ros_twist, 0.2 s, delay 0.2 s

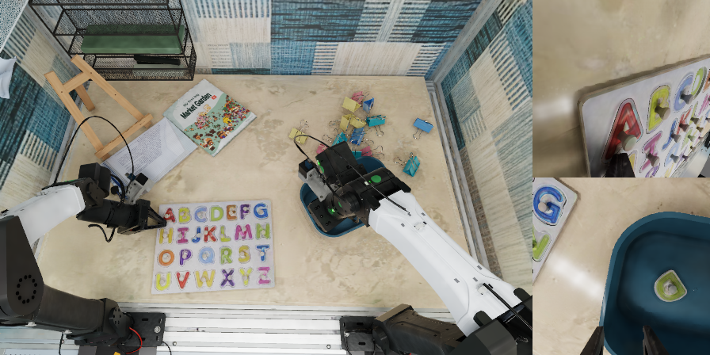R 259 -161 108, 16 17 -97, 60 -80 -4, 28. L 248 243 18, 3 -65 -76, 6 -76 65, 0. Camera 47 -41 791, 40 2 -92, 2 -100 -1

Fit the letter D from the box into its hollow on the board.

right_twist: {linear: {x: 0.014, y: -0.031, z: -0.020}, angular: {x: 0.03, y: -0.01, z: -0.24}}
right_gripper: {position: 0.028}
left_twist: {linear: {x: 0.000, y: 0.000, z: 0.000}, angular: {x: 0.00, y: 0.00, z: 0.00}}
left_gripper: {position: 0.000}
